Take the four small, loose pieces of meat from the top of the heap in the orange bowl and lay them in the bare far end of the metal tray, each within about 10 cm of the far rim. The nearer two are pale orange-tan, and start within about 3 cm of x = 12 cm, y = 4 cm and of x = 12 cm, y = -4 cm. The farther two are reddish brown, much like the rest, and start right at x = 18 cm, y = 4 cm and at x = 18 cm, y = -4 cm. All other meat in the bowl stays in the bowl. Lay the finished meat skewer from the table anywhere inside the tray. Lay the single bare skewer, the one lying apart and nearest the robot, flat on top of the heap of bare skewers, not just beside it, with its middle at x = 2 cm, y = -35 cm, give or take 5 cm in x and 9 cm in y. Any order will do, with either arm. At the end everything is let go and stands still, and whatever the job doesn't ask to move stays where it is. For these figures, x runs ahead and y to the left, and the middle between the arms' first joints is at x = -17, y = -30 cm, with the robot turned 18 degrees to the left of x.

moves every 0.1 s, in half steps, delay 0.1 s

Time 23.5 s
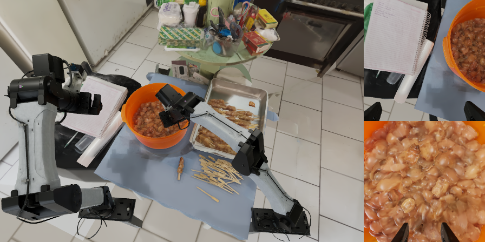C558 R484686366471590534587510549038 L419640352499588548600504495095

R453462495507488519500
R458462497507488519500
R461456500508490520500
R464456502508490520500
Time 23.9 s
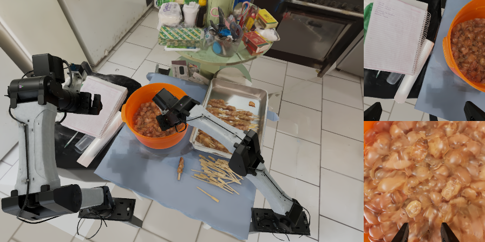C558 R481690365470590532586511551038 L419640352499588548600504495095

R465462499505490517500
R469464497504490516500
R469464497504492516500
R473462496506492515500
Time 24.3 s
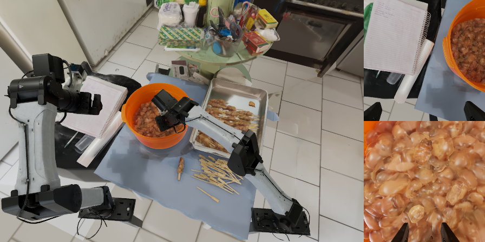C558 R479693365469590531585512551038 L419640352499588548600504495095

R473456498506492515500
R474454500506492515500
R477452501506492515500
R477450501507492517500
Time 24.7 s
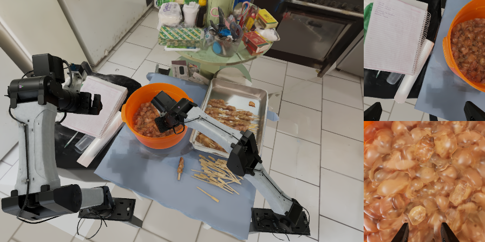C558 R479695365470590530585511552038 L419640352499588548600504495095

R477444501507492517500
R477444501507492517500
R477442501507494517500
R479442502507494517500
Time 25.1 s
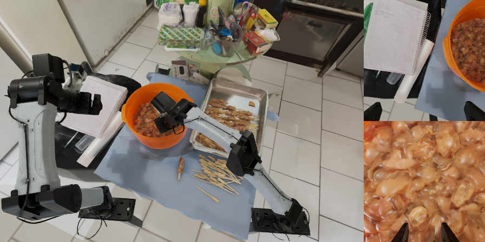C558 R478695364468590529584513553038 L419640352499588548600504495095

R482444503508496514500
R488448503507498512500
R493452503508500510500
R496462501505500507500
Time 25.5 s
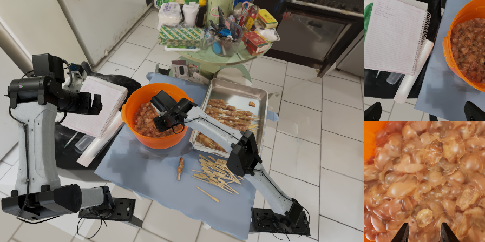C558 R476690365463588531582516554038 L419640352499588548600504495095

R500482500
R502508499
R506522498496500495500
R506522498496500495500
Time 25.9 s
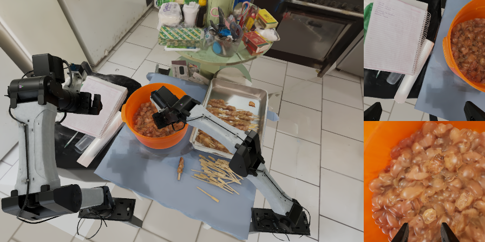C558 R475685365460585533582517555038 L419640352499588548600504495095

R506524498496500495500
R506522498496500495500
R506522498496500495500
R504522499496500495500
R504520499
R502518499
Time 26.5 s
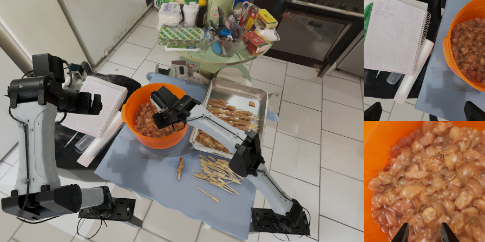C558 R476686365461586532582517555038 L419640352499588548600504495095

R501516502
R501512502
R501508502
hold
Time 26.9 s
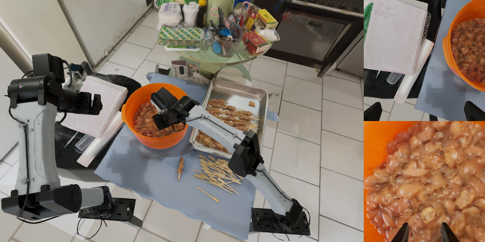C558 R476688365462587531582516555038 L419640352499588548600504495095

hold
R498496501
R494516502499500498500
R491534506
R492536507
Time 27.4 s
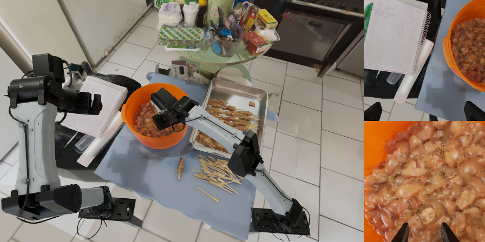C558 R475690365463588531582516555038 L419640352499588548600504495095

R492536507499500498500
R492530507
R493530505
R493526505
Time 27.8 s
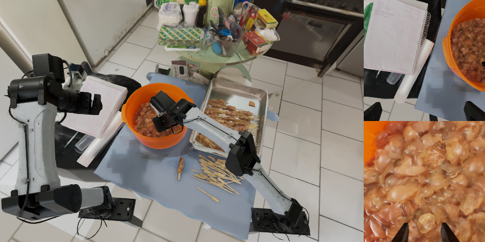C558 R475696365464589529582515555038 L419640352499588548600504495095

R493522505
R490504508503500503500
R490502508
R493508505
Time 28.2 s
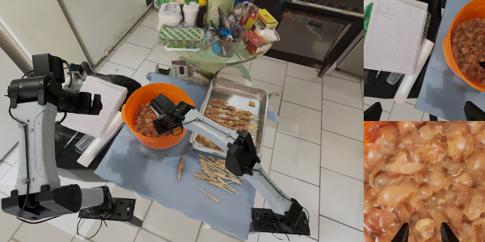C558 R475699365465589529582515555038 L419640352499588548600504495095

R493512505
R495512504
R497508503
R497508503
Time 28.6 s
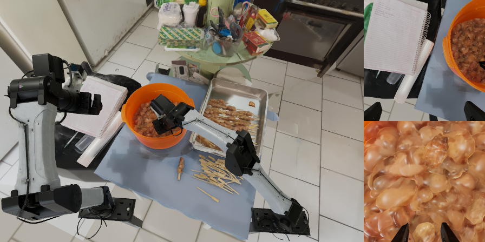C558 R474700366464589529582515555038 L419640352499588548600504495095

R499508503502502499495
R498508501502502499495
R498508501500502500490
R498508501500500500490
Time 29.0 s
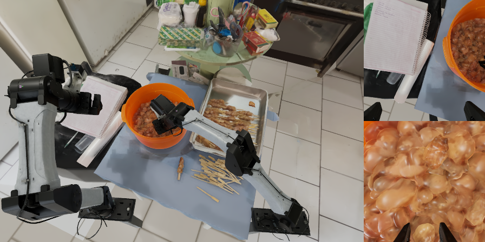C558 R474700366464588530582515555031 L419640352499588548600504495095

R500506500500500500490
R501506497500500500490
R501506497500500500495
R501506497499500498495
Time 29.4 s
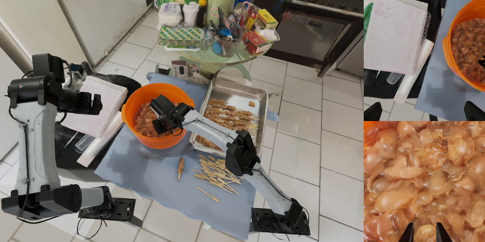C558 R474700366463588531582515555027 L419640352499588548600504495095

R501506497497500499495
R501504497497500499505
R501506497
R501504497
R501504497
R501504497
R501506497
R501506497
R501494497
R501482497
R499458498501500502500
R500432500504500505500
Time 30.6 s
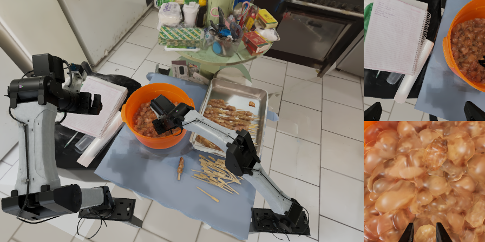C558 R474700366464588530582515555027 L419640352499588548600504495095

R502416516514504514500
R502402536522508523500
R507392560527512526500
R502368581532514530500
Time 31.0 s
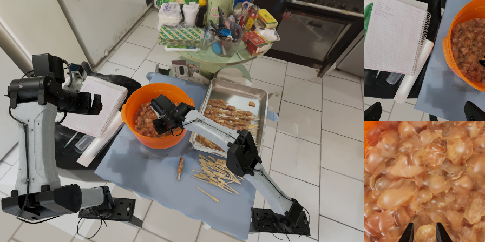C558 R475698366462587532582516555027 L419640352499588548600504495095

R502374575530514527500
R515374576529516523500
R525374572527518519500
R536360563526518517500
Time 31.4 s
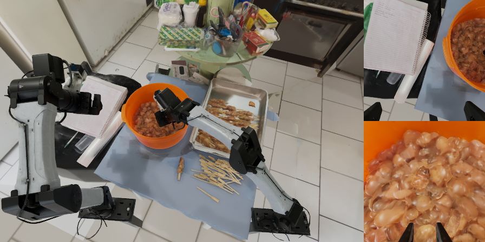C558 R476693376459582541584517551027 L419640352499588548600504495095

R530368548524514516500
R542366539521516515500
R551364525520516513500
R566362514520516512500
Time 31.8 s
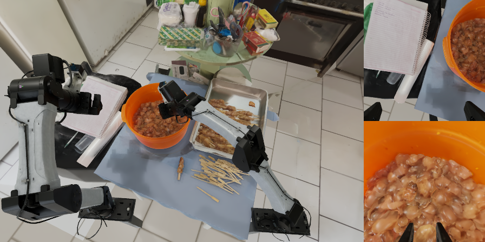C558 R481684381459578547586517547027 L419640352499588548600504495095

R578366507517518510500
R581368509517518510500
R585380507516518509500
R588396504516518507500
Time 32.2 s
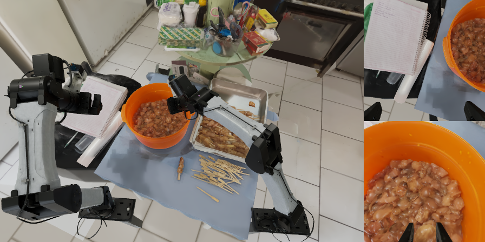C558 R492673381462576552589516543027 L419640352499588548600504495095

R594412503513520506500
R595416505513520506500
R597424511514522507500
R597430515516522507500
